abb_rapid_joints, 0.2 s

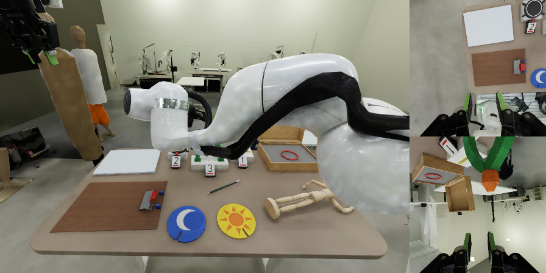R joints 55 29 0 -75 -68 86 -69, 577 -6 307, 68 -64 -36, 70 72 5, 27. L joints -7 -20 10 -83 4 74 4, 415 459 522, 18 0 -98, 1 -100 0, 39. Camera -87 5 555, 89 0 -46, 1 -100 1
T_ROB_R: MoveAbsJ [55.1,28.7,0.4,-75.1,-67.9,85.7,-69.4], vmax, fine, tool0;
T_ROB_R: g_MoveTo 26.7;
T_ROB_L: MoveAbsJ [-7.1,-19.6,10.1,-82.6,3.7,74.0,4.1], vmax, fine, tool0;
T_ROB_L: g_MoveTo 38.6;

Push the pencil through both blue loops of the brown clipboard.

T_ROB_R: MoveAbsJ [51.6,22.1,2.1,-74.6,-57.0,85.4,-73.5], vmax, fine, tool0;
T_ROB_R: g_MoveTo 27.2;
T_ROB_L: g_MoveTo 38.8;
